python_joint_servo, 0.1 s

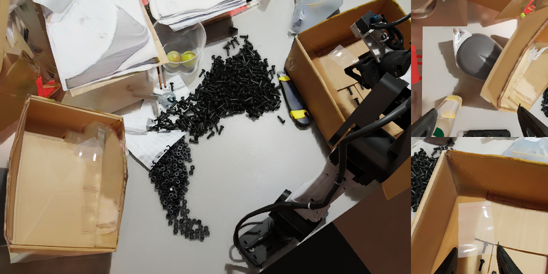R joints -75 104 81 -61 -37 -78, 189 -547 134, 62 7 -79, 10 -100 -1, 42. L joints 13 77 97 -86 7 12, 269 274 304, 43 -2 -90, -1 -100 2, 92. Camera -14 -18 932, 29 -19 -94, -55 -84 0
right.servo_j([-1.315, 1.816, 1.412, -1.062, -0.648, -1.363])
right.gripper.move(0.042)
left.servo_j([0.227, 1.350, 1.700, -1.495, 0.126, 0.216])
left.gripper.move(0.092)

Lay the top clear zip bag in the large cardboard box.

right.servo_j([-1.326, 1.862, 1.338, -0.954, -0.678, -1.396])
right.gripper.move(0.038)
